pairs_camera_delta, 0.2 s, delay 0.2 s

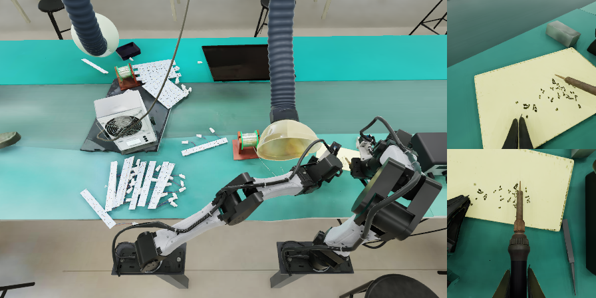R 471 84 877, 4 25 97, 100 6 -5, 15. L 401 45 962, 55 -33 77, 79 50 -35, 0. Camera 842, -1 -56 -83

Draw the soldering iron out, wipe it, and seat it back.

R: position x=-18 y=+44 z=-17 rotation rx=-1.2 ry=-1.8 rz=+0.2 grip=-15 | L: position x=-1 y=+3 z=+4 rotation rx=-0.6 ry=-0.5 rz=+0.8
